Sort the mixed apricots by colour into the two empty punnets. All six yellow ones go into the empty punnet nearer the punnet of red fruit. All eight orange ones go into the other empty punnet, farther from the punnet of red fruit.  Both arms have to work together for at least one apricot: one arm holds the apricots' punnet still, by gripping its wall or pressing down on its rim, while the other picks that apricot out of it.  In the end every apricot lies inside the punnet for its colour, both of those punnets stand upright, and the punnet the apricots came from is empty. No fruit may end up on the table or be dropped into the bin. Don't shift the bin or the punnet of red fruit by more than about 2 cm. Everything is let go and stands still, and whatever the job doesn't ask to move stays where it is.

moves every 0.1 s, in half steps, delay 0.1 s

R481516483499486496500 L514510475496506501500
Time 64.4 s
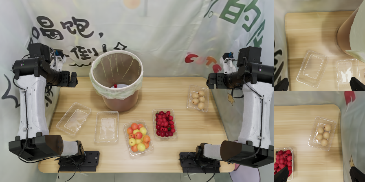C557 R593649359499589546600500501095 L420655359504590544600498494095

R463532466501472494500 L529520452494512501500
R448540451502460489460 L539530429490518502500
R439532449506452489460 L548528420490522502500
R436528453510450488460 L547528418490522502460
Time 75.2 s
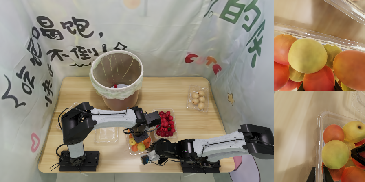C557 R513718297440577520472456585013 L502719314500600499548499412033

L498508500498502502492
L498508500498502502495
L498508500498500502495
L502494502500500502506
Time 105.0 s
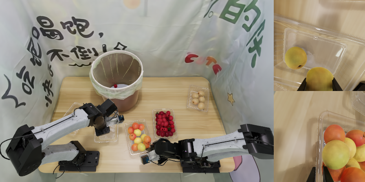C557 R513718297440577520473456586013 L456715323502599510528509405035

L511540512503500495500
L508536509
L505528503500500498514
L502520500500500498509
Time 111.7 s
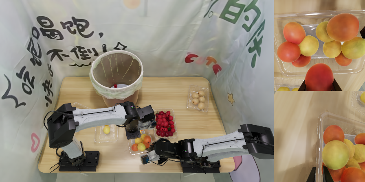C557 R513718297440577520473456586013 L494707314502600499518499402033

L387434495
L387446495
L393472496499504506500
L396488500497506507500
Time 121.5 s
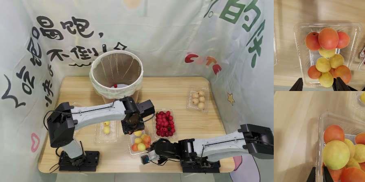C557 R513718297440577520473456586013 L499704318506600499597494523052

L524492518506492499500
L521492516506494499500
L517492513506496499500
L516492509506498499500
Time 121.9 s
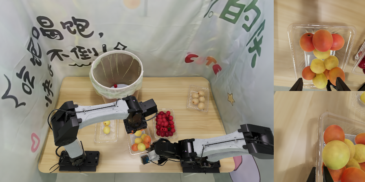C557 R513718297440577520473456586013 L502704320507600499596494528052

L512492508506498499500
L510492508506500499500
L508492509506500501500
L508492509506502501500
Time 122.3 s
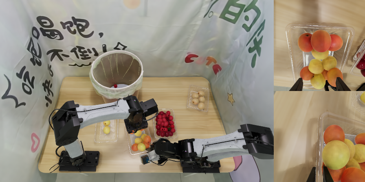C557 R513718297440577520473457586013 L503705320507600499595494529052

L506492509506502501500
L506490509506502501500
L503492506
L501496504
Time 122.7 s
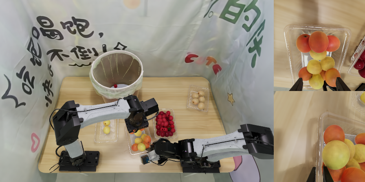C557 R513718297440577520473457586013 L504704321507600501595493529052

hold
L497500496
hold
hold
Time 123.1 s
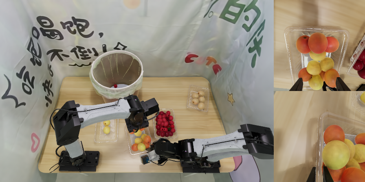C557 R513718297440577520473457586013 L504704321506600502596493529052

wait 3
R500498500 L502526498498500502500
R502496500 L505552495497500507500
R502496500 L505578495496500509500
L501592494494500511500
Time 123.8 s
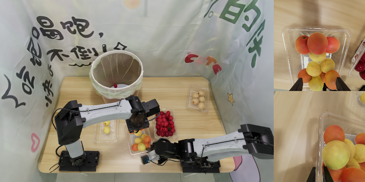C557 R514718297440577520473457586013 L504707321504600501596495528052

L500586498497498507500
L502576502
L504558501
R498496500 L504546501
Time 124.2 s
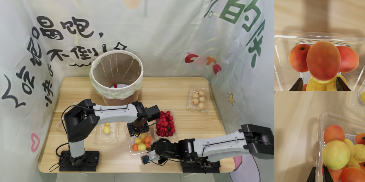C557 R514718297440578520472457586013 L503720320499600499596502528052

R496496501 L506528501501498496495
R496496501 L502518500500498498495
R496496501 L500512498500498498492
R496496501 L496512499500498500492
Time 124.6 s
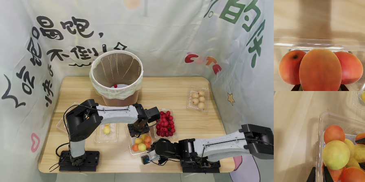C557 R514718297441578520472457586013 L504723321501600500596500528047

R496496501 L495512497498498500492
R496496501 L493512495498498502492
R496496501 L493510497498498502492
R496496501 L495508497498498502492
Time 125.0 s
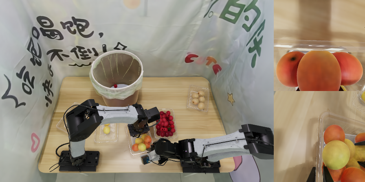C557 R514718297441578520472457586013 L504723321501600500596499528035

R496496501 L495506497498498502492
R496496501 L495506497498498502495
R496498501 L495506497498500502495
R496498501 L499490496498500502506
